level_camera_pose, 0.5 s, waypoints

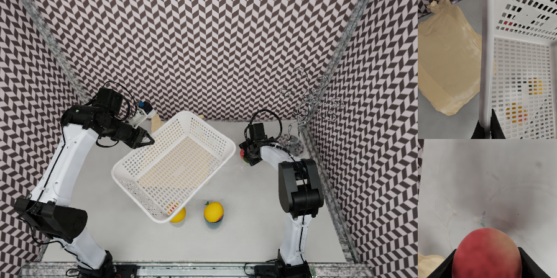R 173 834 593, -11 86 51, 49 49 -72, 64. L -206 587 470, 56 78 28, 70 -27 -66, 5. Camera 892, -1 78 63, 100 1 0
R543708398489586551549549428064 L449647368556578528570473434005

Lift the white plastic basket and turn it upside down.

R543713398491587549549547426054 L448648368555579527571473435000
